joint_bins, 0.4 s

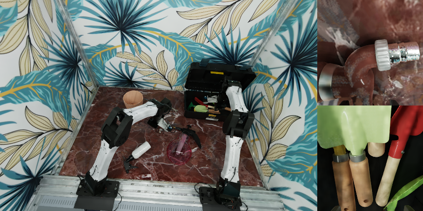R joints -8 146 146 -77 -1 -94, 536 -374 77, 20 -2 -98, 98 -5 20, 62. L joints -38 128 102 -56 -11 81, 382 46 33, 21 7 -98, -87 48 -15, 41. Camera -101 20 817, 64 1 -77, 6 -100 3

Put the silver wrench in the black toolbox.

138 94 94 150 117 157 86 137 96 101 135 140 99 111
